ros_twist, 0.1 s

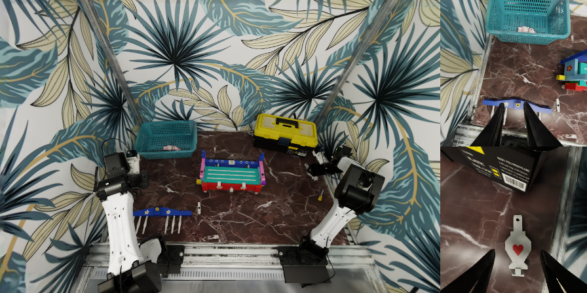R 418 -485 46, 45 11 -88, 22 -98 -1, 74. L 240 383 237, 56 10 -82, 17 -99 0, 32. Camera -114 68 893, 63 -1 -78, 0 -100 2

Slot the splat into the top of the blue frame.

right_twist: {linear: {x: 0.001, y: -0.009, z: -0.030}, angular: {x: 0.00, y: 0.00, z: 0.00}}
right_gripper: {position: 0.074}
left_twist: {linear: {x: 0.000, y: 0.000, z: 0.000}, angular: {x: 0.00, y: 0.00, z: 0.00}}
left_gripper: {position: 0.032}
